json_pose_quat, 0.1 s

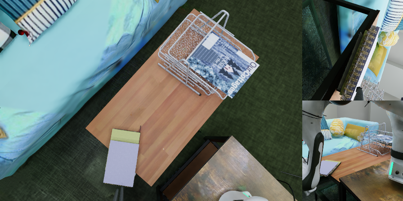R 381 324 83, 62 -76 -20, 37 5 93, 48. Camera 456 31 1168, 12 -10 -99, -70 -71 -1
{"arm": {"position": [0.381, 0.324, 0.083], "rotation": [0.622, 0.679, 0.374, 0.110], "gripper": 0.048}}

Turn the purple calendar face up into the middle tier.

{"arm": {"position": [0.396, 0.342, 0.038], "rotation": [0.667, 0.671, 0.242, 0.214]}}
